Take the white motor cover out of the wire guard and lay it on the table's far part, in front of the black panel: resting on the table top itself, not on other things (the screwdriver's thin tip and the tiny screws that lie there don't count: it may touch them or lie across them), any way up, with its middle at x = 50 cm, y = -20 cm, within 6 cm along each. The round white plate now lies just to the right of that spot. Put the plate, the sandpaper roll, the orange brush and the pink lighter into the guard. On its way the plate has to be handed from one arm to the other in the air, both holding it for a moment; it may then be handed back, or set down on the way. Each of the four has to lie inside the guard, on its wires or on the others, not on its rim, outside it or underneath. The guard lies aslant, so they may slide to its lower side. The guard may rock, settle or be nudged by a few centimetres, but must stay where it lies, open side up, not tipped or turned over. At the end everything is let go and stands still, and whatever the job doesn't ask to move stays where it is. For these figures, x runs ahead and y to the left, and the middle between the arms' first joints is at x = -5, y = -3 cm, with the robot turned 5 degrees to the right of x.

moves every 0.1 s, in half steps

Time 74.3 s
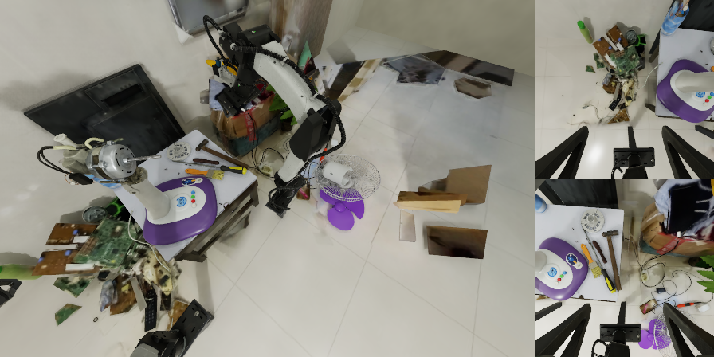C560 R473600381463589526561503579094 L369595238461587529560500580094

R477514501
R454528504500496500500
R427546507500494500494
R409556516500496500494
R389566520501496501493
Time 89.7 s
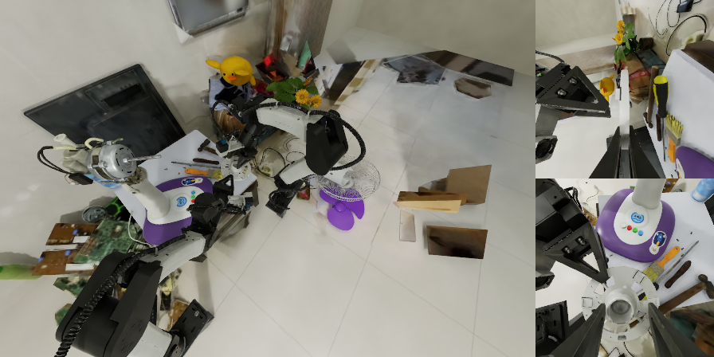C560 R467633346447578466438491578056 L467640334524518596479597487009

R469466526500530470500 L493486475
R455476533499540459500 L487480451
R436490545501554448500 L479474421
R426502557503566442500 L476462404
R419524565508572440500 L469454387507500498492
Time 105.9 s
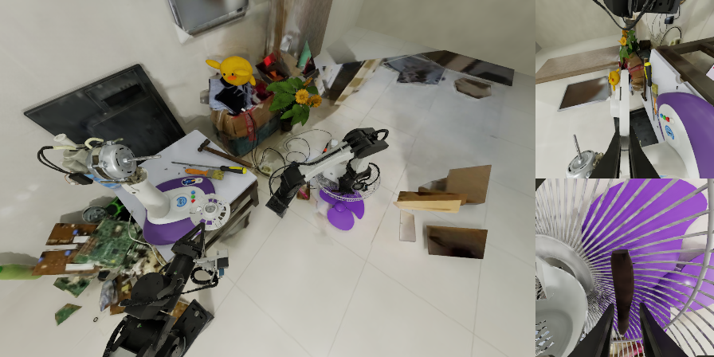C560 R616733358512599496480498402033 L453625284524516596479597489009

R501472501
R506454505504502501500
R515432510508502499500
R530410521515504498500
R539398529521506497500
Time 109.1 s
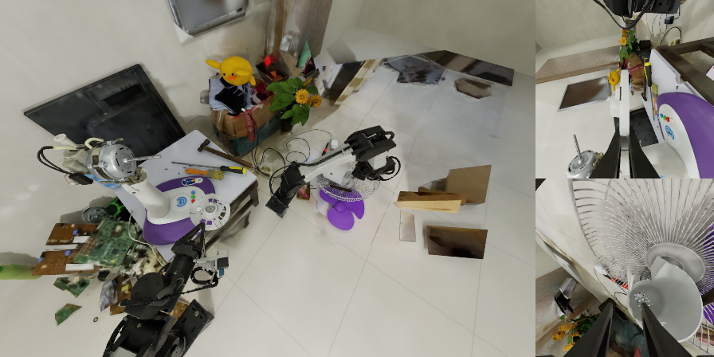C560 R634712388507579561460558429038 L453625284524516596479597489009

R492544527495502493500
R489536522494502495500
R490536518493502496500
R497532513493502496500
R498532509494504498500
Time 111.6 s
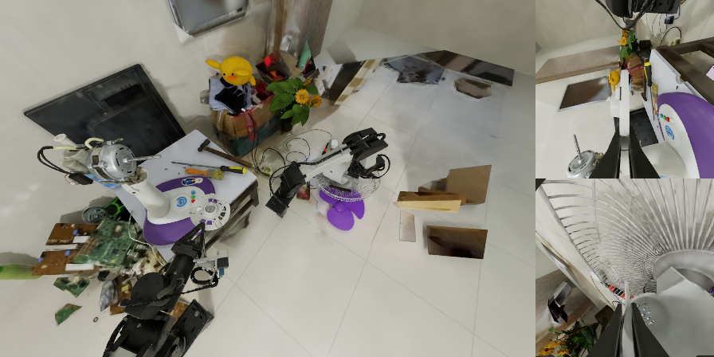C560 R634723397510579560461559429013 L453625284524516596479597489009

R498504496497500500488
R498504496497500500488
R498494496
R497484495
R494464495
R493444493
R488424492
R493402493
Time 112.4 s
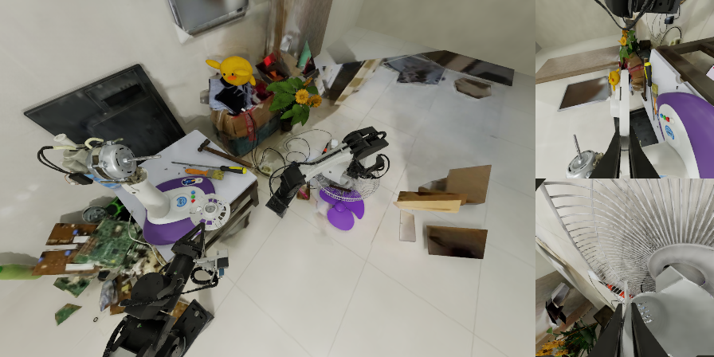C560 R631721395509581557460556428012 L453625284524516596479597489009

R499392499
R503386503507498495490
R507402507507498495490
R507424507507498495490
R505442507507498498490
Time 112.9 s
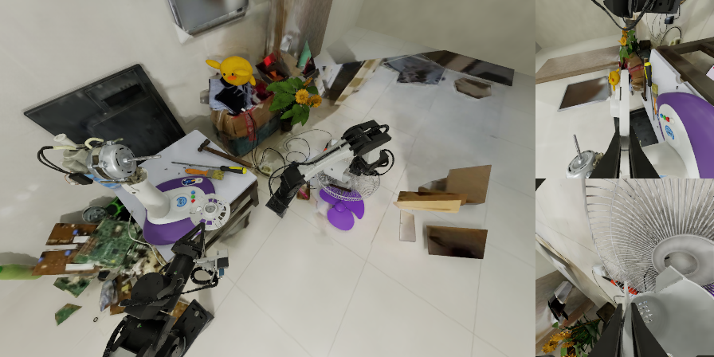C560 R631712394510582557460556427012 L453625284524516596479597489009

R503450505507498498490
R503448505507498498490
R505448507507498498490
R506448508508498497490
R509456511507498495490
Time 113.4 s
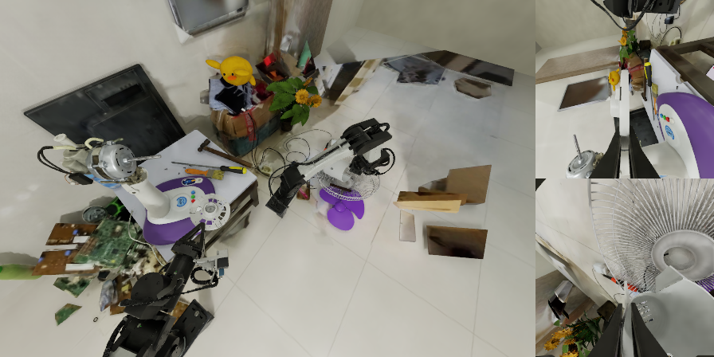C560 R631709394510582557460555427012 L453625284524516596479597489009

R506470511507498498490
R499490507
R495502503
R497504503
R500504500
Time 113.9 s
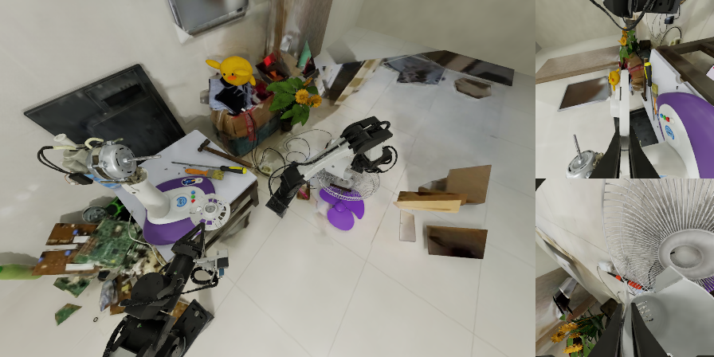C560 R631705395509580559461557428012 L453625284524516596479597489009

R500504500
R501506499
R501504499
R501504499
R501504499
R501504499
R503504500
R490484505499496499490
R479466511498492496490
R458440524498486493490
R441416533498480490490
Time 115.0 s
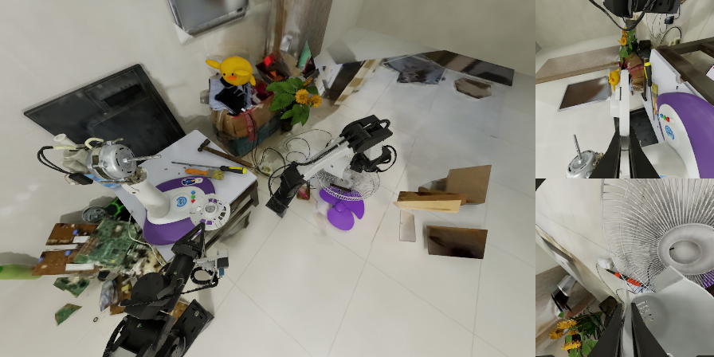C560 R627703396507581559463557427012 L453625284524516596479597489009

R419390549498470487490
R406380555496464483490
R387382550496460483490
R374388543493458483490
R370396532493456483490
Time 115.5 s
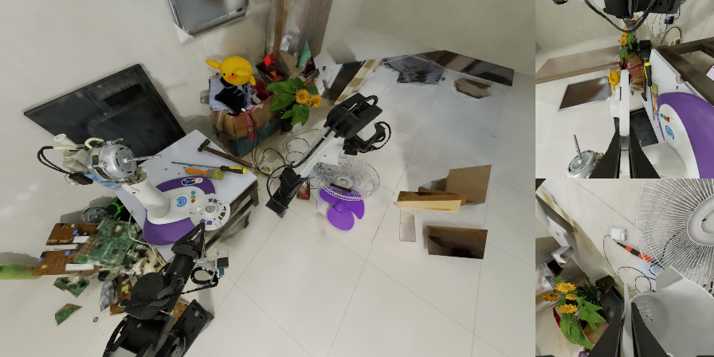C560 R608679408500580561488560421012 L453625284524516596479597489009

R367400524490456484490
R368398514492456482490
R367398505490456481490
R365402499492454479490
R362408496492452479490
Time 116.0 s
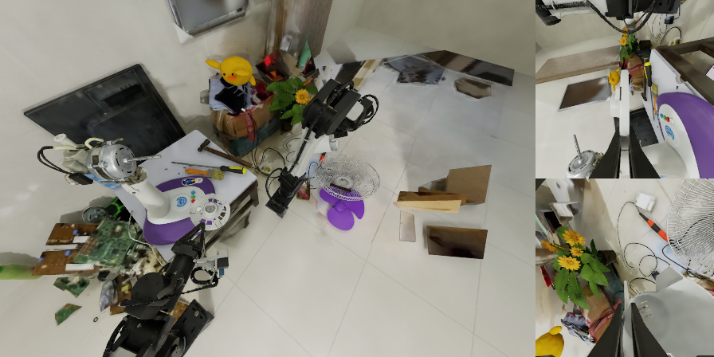C560 R582655415490579560521561424012 L453625284524516596479597489009

R359418493492448479490
R356426493490444478490
R354434494491440476490
R354436496495436472490
R358430500501432469490
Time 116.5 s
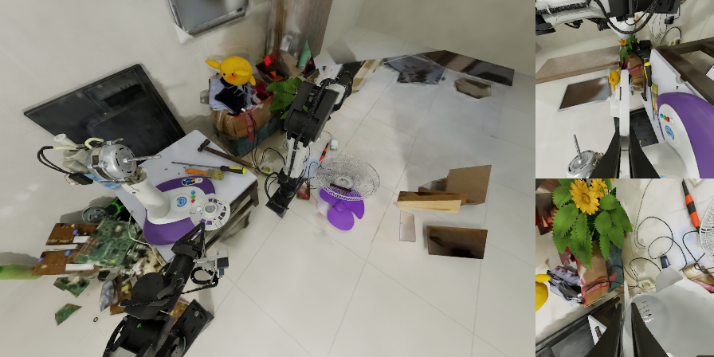C560 R551640417475581553557556440012 L453625284524516596479597489009

R361424503506430466490
R362422496512428465490
R363424486515428465490
R365428474516428466490
R366428470519428466490
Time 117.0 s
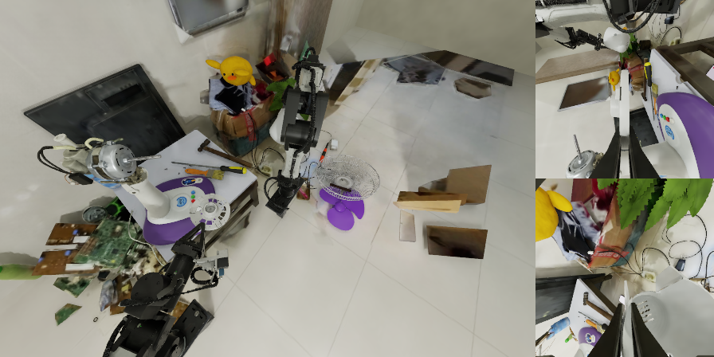C560 R518625417462581544586549483012 L453625284524516596479597489009

R368436469522426469490
R366442467524426470490
R366452467528426471490
R363458467531424474490
R363466467534426477490
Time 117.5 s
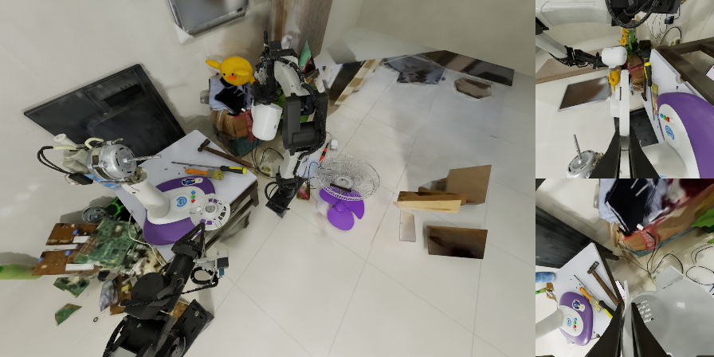C560 R486615409451581531585537538012 L453625284524516596479597489009

R362472472537426479490
R360484475537430482490
R356494479536432484490
R352500487536436486490
R345496494539440492490
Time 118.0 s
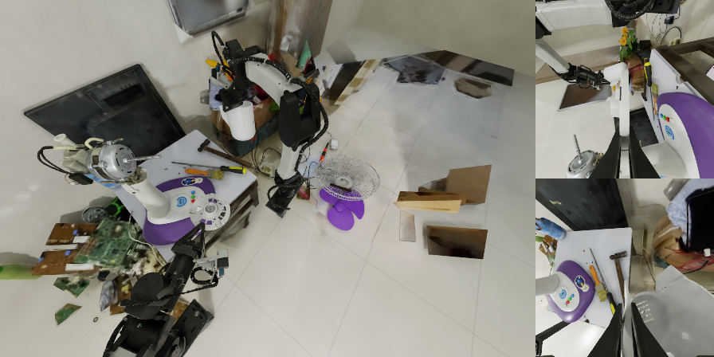C560 R455614396444582514555524580012 L453625284524516596479597489009

R340498500540446498490
R334500503541450502490
R331504501539454505490
R330504499537456506490
R329504488536458508490
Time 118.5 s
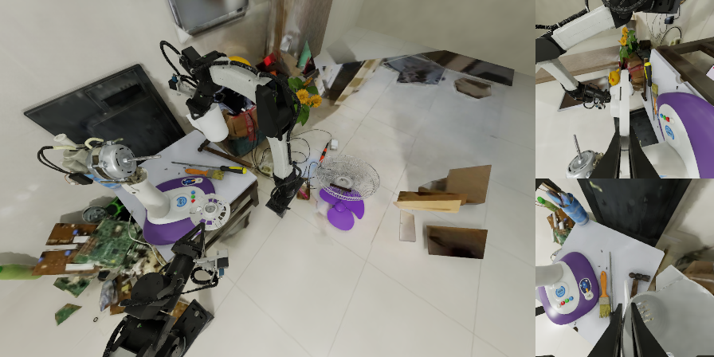C560 R424616389441581503521512597012 L453625284524516596479597489009

R330504478536458510490
R335506464535460512490
R337508455532460512490
R348514454530464511490
R361522452528468511490
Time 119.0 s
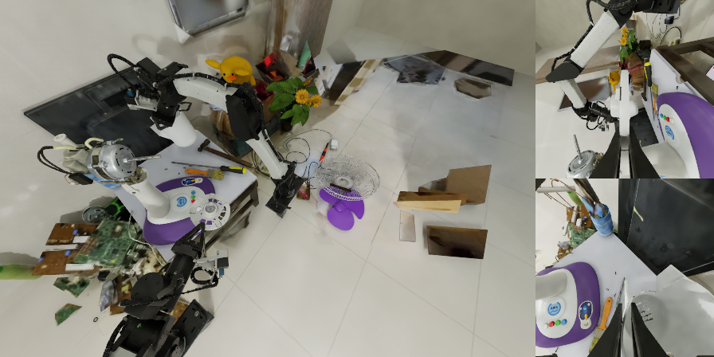C560 R392618376436577493490500599012 L453625284524516596479597489009

R391542457524474506490
R410556463521480503490
R432568480517488502490
R444572494516494503490
R454566507516500506490
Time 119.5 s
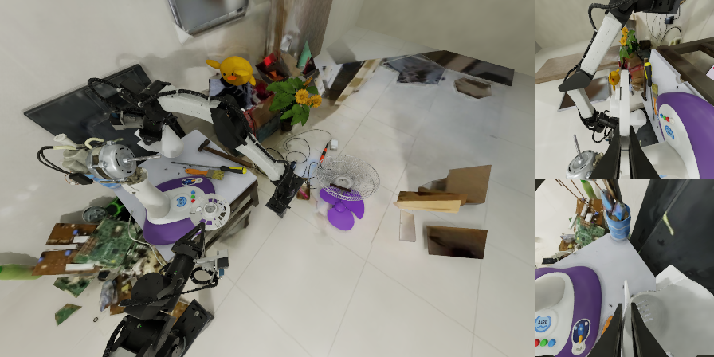C560 R380628365438578487476496597012 L453625284524516596479597489009

R460568515515502508490
R466562518513504509490
R467550516515504510490
R469530518513504512490
R467514516515504513490
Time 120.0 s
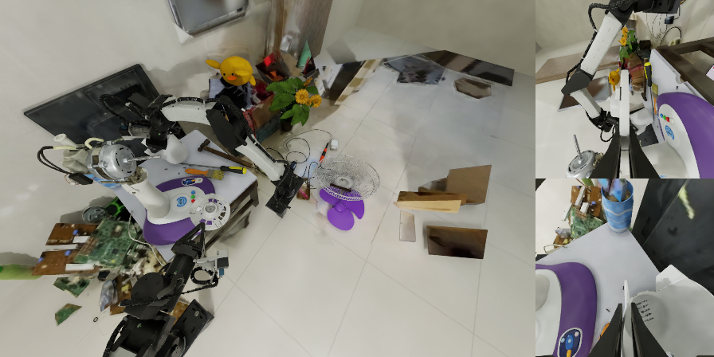C560 R379640365440579487475497597012 L453625284524516596479597489009

R467502516515504513490
R473502516513504512490
R477502514513504509490
R478504513513504509490
R480504514512504508490
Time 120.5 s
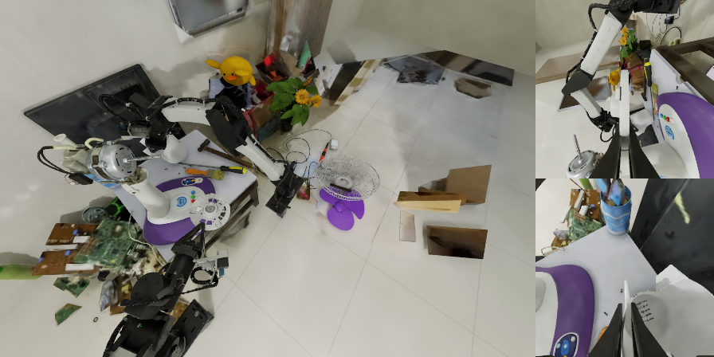C560 R378639366438578488475495597012 L453625284524516596479597489009

R480502514512504508490
R482498511512502508490
R484498510507502507490
R489500506504500504490
R493500505
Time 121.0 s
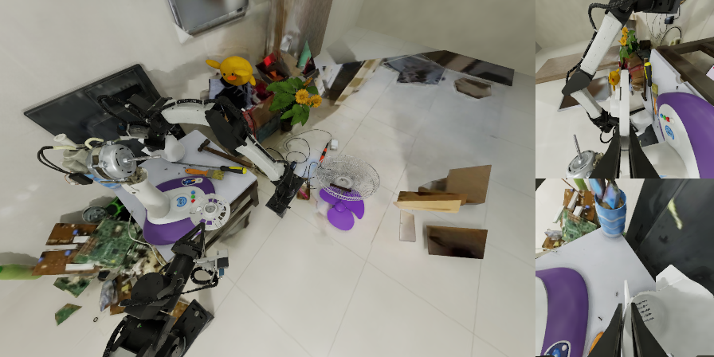C560 R376639367436576493477490597012 L453625284524516596479597489009

R496502502
hold
hold
R500504500
hold
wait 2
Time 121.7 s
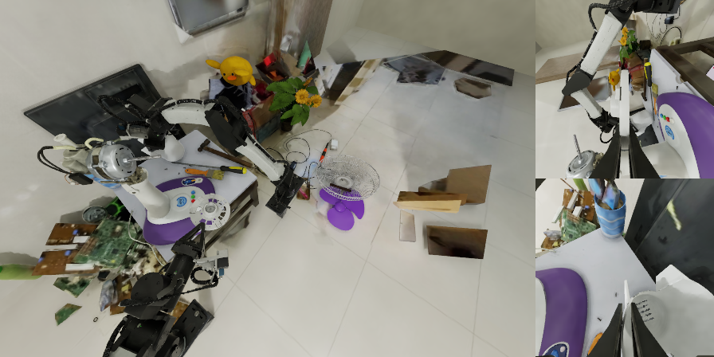C560 R376640367436576493477489597012 L453625284524516596479597489009

hold
hold
hold
hold
R500496500500500500529
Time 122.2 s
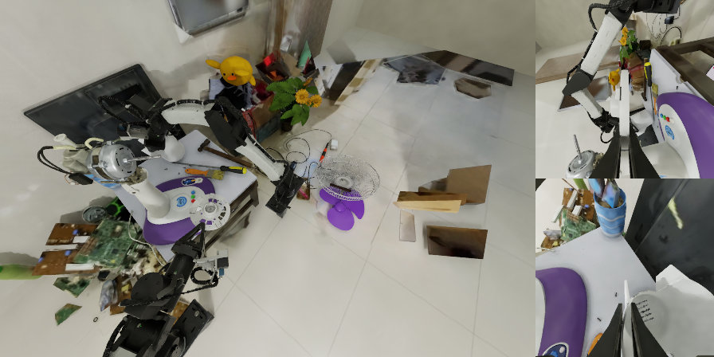C560 R376640367436576493477489597015 L453625284524516596479597489009

R500496500500500500529
R500496500500500500522
hold
R504506498
R504504498
R503504500
R508490499
R513476501
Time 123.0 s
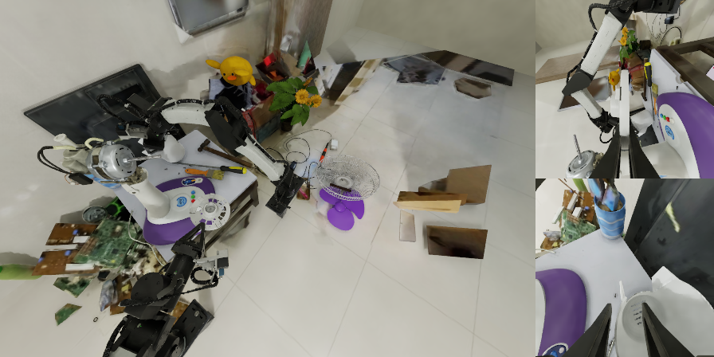C560 R375639368435576493477488597040 L453625284524516596479597489009

R518458500
R527442500
R539432495
R552424495498502496500
R570414493497504497500
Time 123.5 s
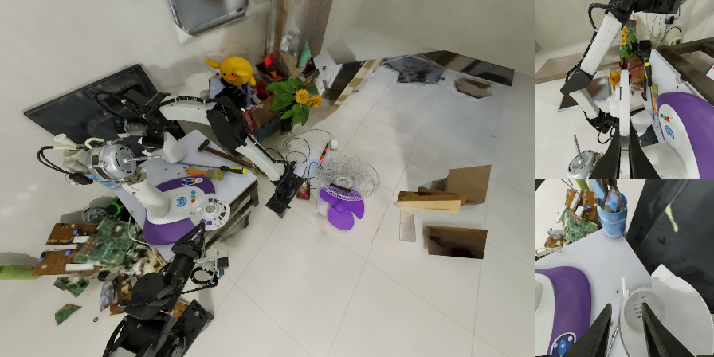C560 R378635367438578493476490597040 L453625284524516596479597489009

R582400492499506499500
R598406488499510499500
R610432485497512495500
R619478483495516488500
R621508484493522483500
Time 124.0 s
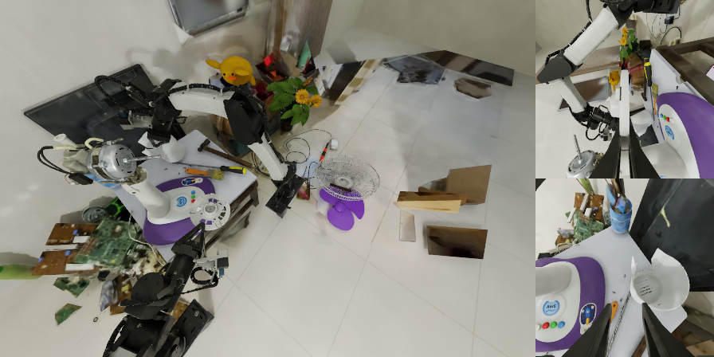C560 R394624363439579493478492597040 L453625284524516596479597489009

R620536488493528481500
R611544492496532483500
R606560492496538486500
R600572492498540485500
R590574494498540487496
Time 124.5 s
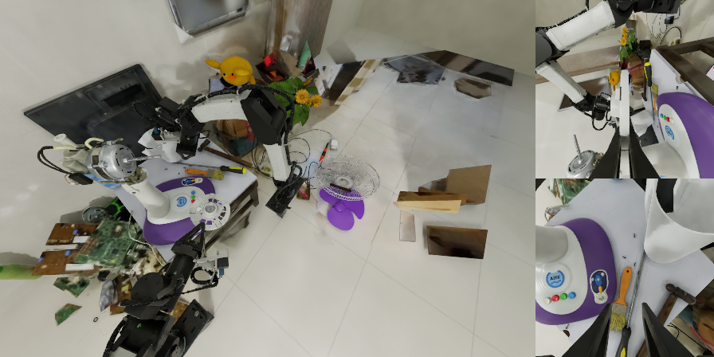C560 R417641359454589498495499600039 L453625284524516596479597489009

R576570495499538489500
R563558495499534492500
R555546495500532494500
R534518501503524500500
R520498504504516504500
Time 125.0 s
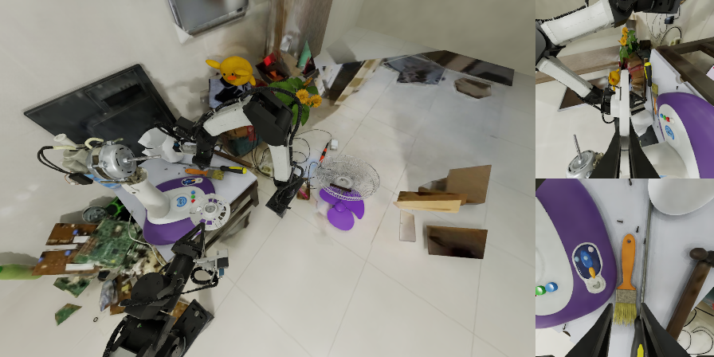C560 R429655357464593502510502599036 L453625284524516596479597489009

R509482505505512507500
R509482502505508507500
R513484501504508504500
R514488499503506503500
R511488499
